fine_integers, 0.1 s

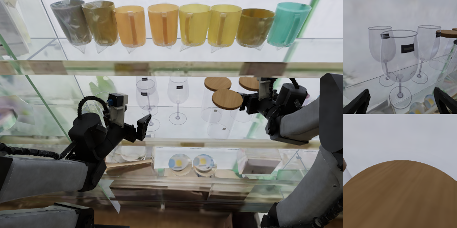R 455 -264 105, 95 25 -19, 25 -97 0, 89. L 322 135 119, 91 -41 -9, -41 -91 0, 93. Camera -88 0 513, 72 4 -69, 4 -100 -1
45473,-26413,10478,-22850,-2917,-18902,8882,32217,13507,11917,20802,-4441,19013,9320

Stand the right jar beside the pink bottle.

43560,-27153,12144,-22897,-2450,-19581,7642,32210,13508,11903,20820,-4430,18999,9320
